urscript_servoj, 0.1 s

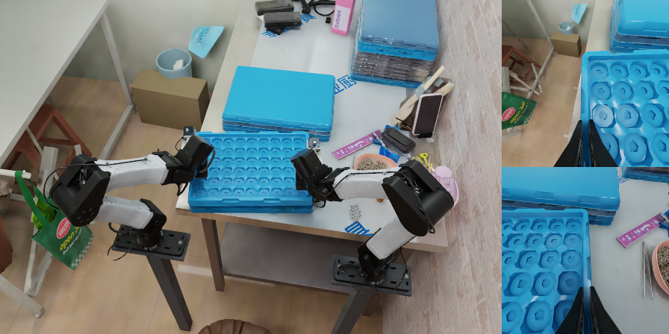R joints 51 78 31 -4 31 30, 267 -117 69, 75 10 -66, 16 -99 2, 11. L joints -36 58 22 -18 -31 -35, 249 241 68, 71 13 -69, 17 -99 -2, 11. Camera -508 -74 1088, 60 11 -79, 17 -99 -1
servoj([0.8964, 1.3606, 0.5482, -0.0640, 0.5436, 0.5190]) # right
rq_move(225) # right
servoj([-0.6217, 1.0076, 0.3825, -0.3141, -0.5473, -0.6043]) # left
rq_move(226) # left

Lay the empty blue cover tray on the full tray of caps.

servoj([0.8959, 1.3919, 0.5005, 0.0240, 0.5478, 0.5237]) # right
rq_move(242) # right
servoj([-0.6153, 1.0332, 0.3447, -0.2443, -0.5325, -0.5939]) # left
rq_move(240) # left
